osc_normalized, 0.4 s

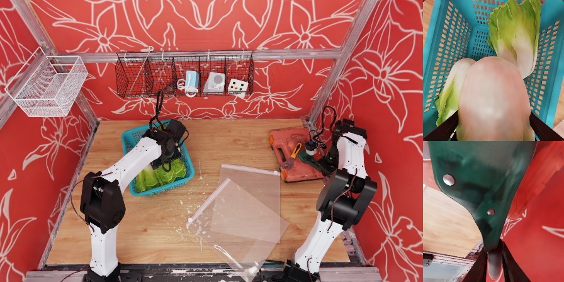R 356 -498 120, -1 -12 -99, 56 -82 9, 22. L 424 157 129, 35 27 -90, 53 -85 -4, 73. Camera -92 -48 913, 61 0 -79, -1 -100 -1

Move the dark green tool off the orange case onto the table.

[-0.091, 0.113, -0.010, -0.009, -0.001, -0.282, 1.00, -0.095, 0.146, 0.326, 0.067, -0.162, -0.101, 0.31]
